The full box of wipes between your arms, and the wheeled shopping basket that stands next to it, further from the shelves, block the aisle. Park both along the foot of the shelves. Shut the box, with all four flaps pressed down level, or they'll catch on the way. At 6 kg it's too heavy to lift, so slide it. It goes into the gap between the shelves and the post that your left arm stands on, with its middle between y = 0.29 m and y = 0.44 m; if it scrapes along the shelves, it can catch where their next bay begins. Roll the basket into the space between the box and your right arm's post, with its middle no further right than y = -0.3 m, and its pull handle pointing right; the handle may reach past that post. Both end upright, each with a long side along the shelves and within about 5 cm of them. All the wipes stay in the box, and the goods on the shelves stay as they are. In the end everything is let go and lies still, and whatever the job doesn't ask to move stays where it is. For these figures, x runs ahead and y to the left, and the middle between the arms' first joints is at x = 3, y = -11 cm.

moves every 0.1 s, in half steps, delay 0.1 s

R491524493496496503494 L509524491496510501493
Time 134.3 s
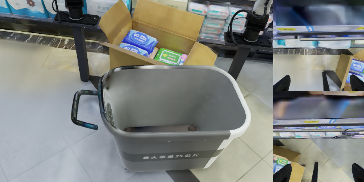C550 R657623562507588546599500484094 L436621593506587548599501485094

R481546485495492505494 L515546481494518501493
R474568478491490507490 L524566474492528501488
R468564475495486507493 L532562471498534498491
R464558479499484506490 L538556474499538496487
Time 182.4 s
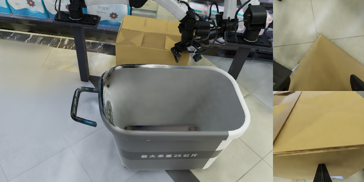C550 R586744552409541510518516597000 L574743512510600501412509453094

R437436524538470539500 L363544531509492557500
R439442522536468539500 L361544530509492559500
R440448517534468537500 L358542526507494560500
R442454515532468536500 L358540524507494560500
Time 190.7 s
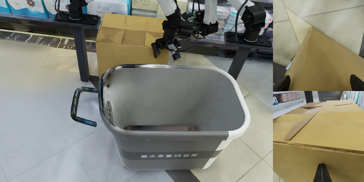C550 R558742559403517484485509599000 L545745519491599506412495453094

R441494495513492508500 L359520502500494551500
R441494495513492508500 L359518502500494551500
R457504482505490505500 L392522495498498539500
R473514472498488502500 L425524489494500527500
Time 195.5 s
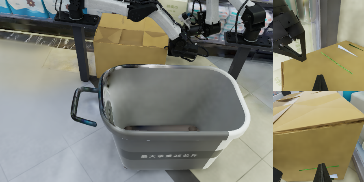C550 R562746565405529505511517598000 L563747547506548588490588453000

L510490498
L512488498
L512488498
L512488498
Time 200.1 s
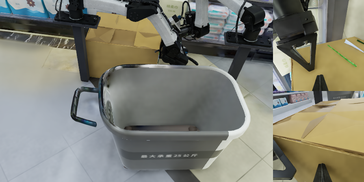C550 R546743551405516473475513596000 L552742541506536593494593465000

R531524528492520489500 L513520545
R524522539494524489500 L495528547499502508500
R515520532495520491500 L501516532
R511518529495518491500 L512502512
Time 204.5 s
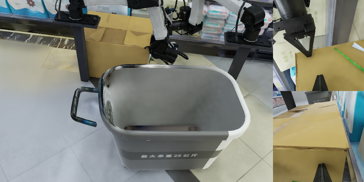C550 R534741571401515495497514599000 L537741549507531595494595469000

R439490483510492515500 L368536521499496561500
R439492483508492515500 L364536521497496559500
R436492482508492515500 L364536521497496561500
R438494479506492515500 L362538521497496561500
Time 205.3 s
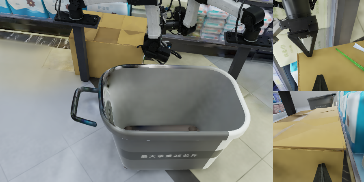C550 R525740573401508493495514599000 L529740550508530595495595471000

R435494474506500511500 L356536526496494563500
R435494472504500512500 L357536528498494563500
R437494471504500512500 L357534528498494563500
R437494469504500512500 L357532530498494563500
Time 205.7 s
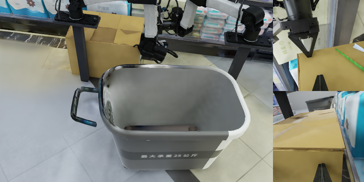C550 R520740574400505496497515599000 L524740551508530595495595471000

R437496469504500514500 L355532531498494563500
R446496468504500512500 L363532529498494563500
R446498466504500510500 L363532529498492563500
R446498464504502510500 L361532532496492563500
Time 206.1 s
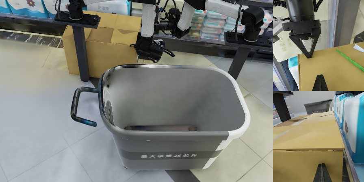C550 R516740575400502499499515599000 L521740552509530595495595471000

R442498465504502512500 L357530532496492563500
R446498464504502510500 L361530532498492563500
R446498462502500510500 L359530532498492565500
R445500460502500510500 L357530532498492565500
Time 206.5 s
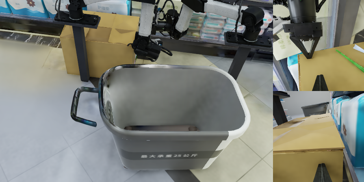C550 R513740576400499503503515599000 L518740553509530595495595470000

R449502459502498510500 L363530529498492563500
R445502460501498508500 L359528530498492565500
R443502458501498506500 L355526531498492565500
R449502457501496506500 L361526530498492563500
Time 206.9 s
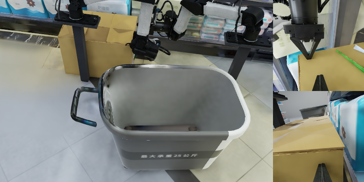C550 R510740576400495506506515599000 L515740554508530595496596471000

R445502458501494504500 L357526530496492565500
R443502460501492504500 L355526531496492565500
R449504459502490502500 L359526528496494565500
R445504458500490500500 L357524530496494565500
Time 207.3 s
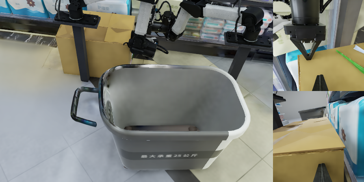C550 R507739577400494508507515599000 L512740555508530595496595470000

R443504458500492500500 L355524531498494565500
R449506457502492500500 L359524528498494565500
R447506458502492500500 L357524528498492565500
R445506458502492500500 L353522529498492565500
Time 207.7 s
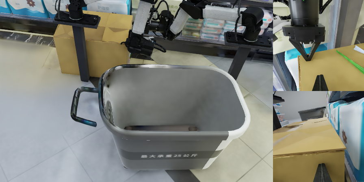C550 R504739578400494508507515599000 L509740557508530595496595470000

R449506457502490500500 L358522526498494565500
R445506456502492498500 L354522527498494565500
R452506453502492498500 L360522526498494565500
R448506453504492497500 L356522526496494565500
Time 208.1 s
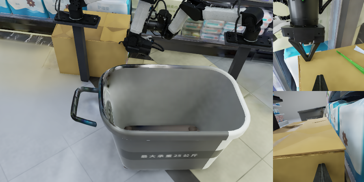C550 R501738579400495508507516598000 L506740558508530595496595470000

R444504454504494497500 L352520527496494565500
R446504454504494497500 L356520524496494565500
R444502452506494497500 L352520525498492565500
R452502451506492497500 L360520522498494565500
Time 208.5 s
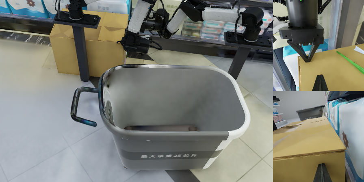C550 R498738579400496509509517598000 L503740559507530595496595470000

R448500453508492497500 L356518524498494565500
R452500451508492497500 L360518522498494565500
R444498452508494497500 L354518525498494565500
R450500451508494499500 L358518522498494565500
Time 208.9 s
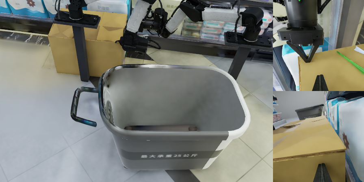C550 R496738580401498510510517598000 L502740560507530595497595470000

R444496452508494497500 L354518523498494565500
R450498449508492499500 L358518522498494565500
R446496450510494496500 L355518520498494565500
R452496449510492498500 L359518520498494565500
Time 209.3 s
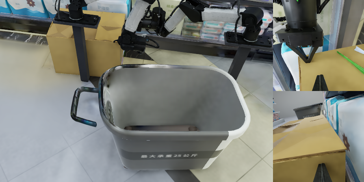C550 R493738580401500511511518598000 L499740561506530595497595470000

R445494448510496498500 L355518520498494565500
R449494447510494498500 L357518520498494565500
R441492446508496499500 L351516521498494565500
R447492444508494499500 L357518518498494565500
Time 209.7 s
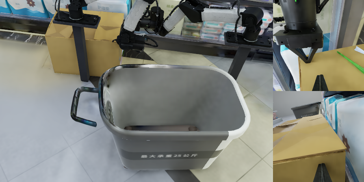C550 R491738581401502514514518597000 L497740562506530595497595470000

R440490442508498497500 L351516519498494565500
R446490442510496498500 L359518516498496565500
R440486442508498497500 L353516517498496565500
R442486442508494497500 L355518516498494565500
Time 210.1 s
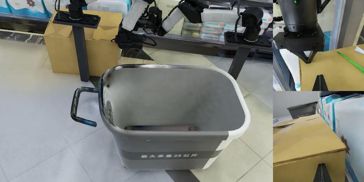C550 R489738582402503519520518596000 L496739562506531595497595469000

R446486442508492497500 L357518516498494565500
R446484442508490497500 L359518516498494565500
R444482442508488497500 L358516514498494565500
R446482442508488497500 L358516514498494565500
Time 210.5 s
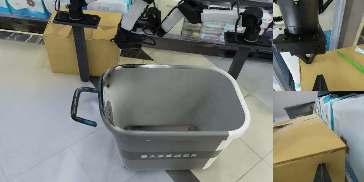C550 R488738582403504522522517596000 L495739563505531595497595469000

R446480442508486497500 L358518514498494565500
R460502450505488493500 L386522510496496551500
R473522456502490490500 L412526508494496537500
R484542460500492486500 L438530504492498526500
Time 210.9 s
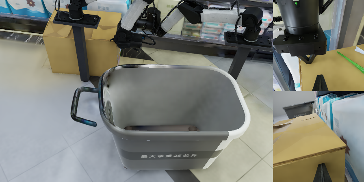C550 R488738582403504523523517596000 L495739563505531595498595469000

R495562466495494481500 L464532500492498511500
R516558461495494483500 L478522487492498513500
R537554454495494483500 L492512477490498514500
R555526453500494488500 L496496460482498515514
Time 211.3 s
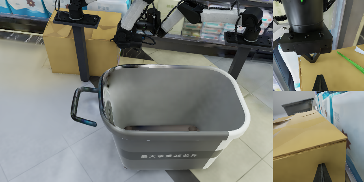C550 R492748578404515522525522594000 L494740562504531595497595469000

R550462468511494504500 L502478449474498512506
R515414492521494517500 L500480460477496508500
R508386501526494524500 L488478459469494509500
R521386503526494522500 L469480456462494514506
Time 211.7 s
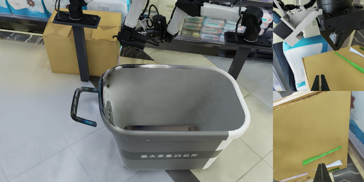C550 R500750572404522520525524594000 L499734556506539592497592461003

R538400494521494517500 L468472448456494515507
R541408492521494515500 L475468443453496513506
R521424495519494515500 L475490457464496514500
R501438496519494515500 L470508474476496516500
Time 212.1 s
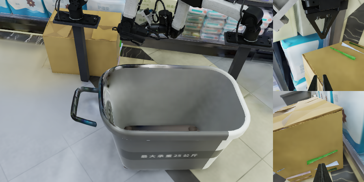C550 R509742571404520521525524594000 L499726550507555583498584445010

R490450498518494513500 L465522485485496519500
R491460497516494512500 L466522491488496516500
R491464497516494510500 L470518492492496513500
R490462498516494510500 L474516492492496511500
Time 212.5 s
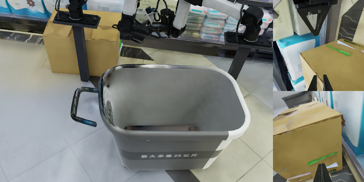C550 R508740571404517521524522594000 L498727549504558581495581442010

R490468500513496508500 L477514493494498511500
R492476499509498507500 L483512497497498509500
R496486499507498503500 L488508500
L492506501
